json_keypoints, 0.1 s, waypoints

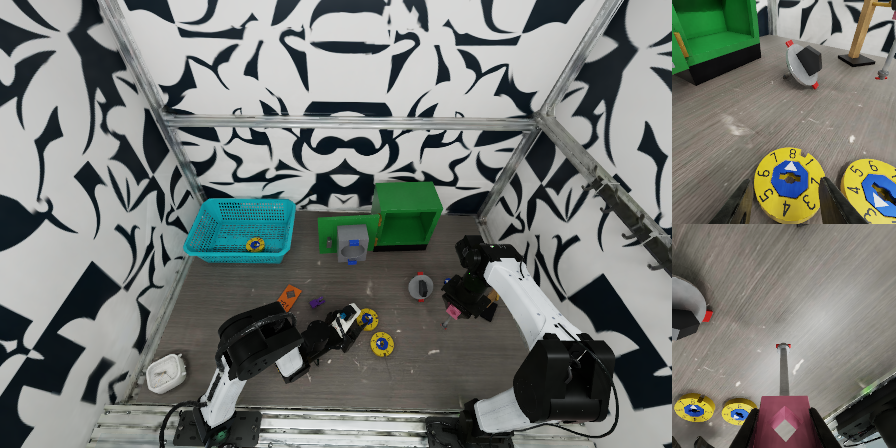R 264 -299 143, -5 0 -100, -76 -65 3, 34. L 270 -44 53, 59 -77 -24, -79 -61 0, 48. Camera -60 27 873, 65 0 -76, 2 -100 1
{"right": {"points": [270.0, -299.2, 262.8, 284.8, -281.2, 142.0, 244.0, -316.3, 143.8]}, "left": {"points": [198.9, 48.4, 82.1, 243.5, -64.3, 52.9, 296.9, -22.9, 52.8]}}

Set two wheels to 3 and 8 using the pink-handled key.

{"right": {"points": [263.7, -375.4, 257.7, 268.8, -368.2, 137.6, 255.9, -383.5, 137.8]}, "left": {"points": [175.2, 88.1, 121.5, 207.9, -22.8, 67.6, 275.2, 31.6, 66.0]}}
